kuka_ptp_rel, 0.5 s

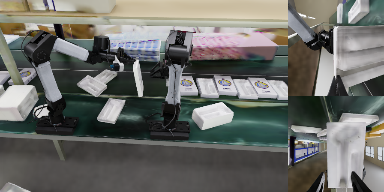R joints -15 92 63 -89 -61 59, 231 -186 176, 0 90 -43, -100 0 1, 47. L joints -40 88 51 23 49 99, 241 -88 242, 1 -99 -15, -1 15 -99, 2. Camera -703 -198 710, 80 5 -59, 6 -100 0

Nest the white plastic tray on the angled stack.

R: PTP_REL {A1 5.05, A2 0.17, A3 -4.31, A4 11.43, A5 -3.28, A6 8.01}
R: GRIP(46.9)
L: PTP_REL {A1 0.06, A2 0.05, A3 -0.08, A4 0.52, A5 0.22, A6 0.15}
L: GRIP(0.0)
